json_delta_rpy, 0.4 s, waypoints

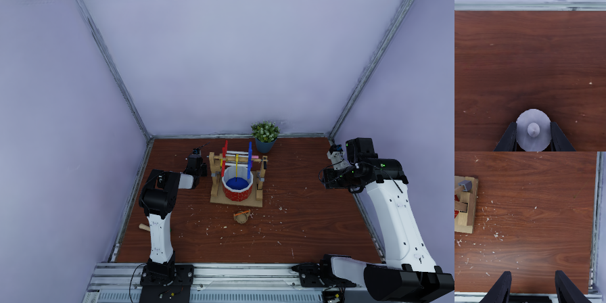R 266 -313 268, 40 0 -92, 2 -100 0, 49. L 512 231 20, 78 0 -63, 1 -100 1, 35. Camera -104 50 895, 64 3 -77, 1 -100 -3

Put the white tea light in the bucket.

{"right": {"position": {"x": 0.2, "y": 0.2, "z": 0.1}, "grip": 0.54}, "left": {"position": {"x": -0.9, "y": -0.4, "z": 47.8}, "rotation": {"roll": -0.1, "pitch": -0.2, "yaw": -0.1}, "grip": 0.00}}
